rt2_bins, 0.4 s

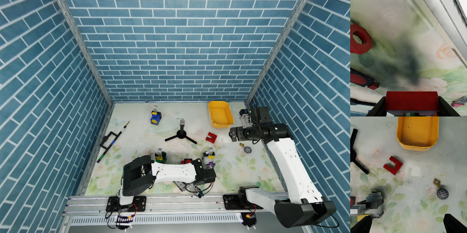R 270 -282 249, 51 6 -86, 11 -99 0, 92. L 110 17 57, 29 24 -93, -72 70 -4, 62. Camera -127 61 877, 64 -2 -77, -2 -100 1

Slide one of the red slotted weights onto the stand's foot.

0 128 128 128 128 128 128 0 125 111 133 110 131 193 198
